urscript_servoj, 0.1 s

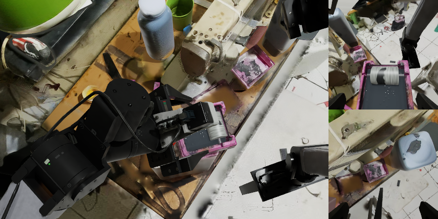R joints -14 77 98 -84 -5 -11, 276 -359 295, 46 0 -89, -3 -100 -1, 92. L joints -63 82 89 -46 21 24, 132 -71 314, 2 -80 -60, -99 6 -13, 92. Camera 7 -11 853, 30 -4 -95, -32 -94 -6
servoj([-0.2450, 1.3427, 1.7083, -1.4644, -0.0947, -0.1861]) # right
rq_move(0) # right
servoj([-1.0934, 1.4246, 1.5487, -0.8003, 0.3647, 0.4267]) # left
rq_move(0) # left

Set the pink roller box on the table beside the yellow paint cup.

servoj([-1.1137, 1.4382, 1.5477, -0.7401, 0.3601, 0.4537]) # left
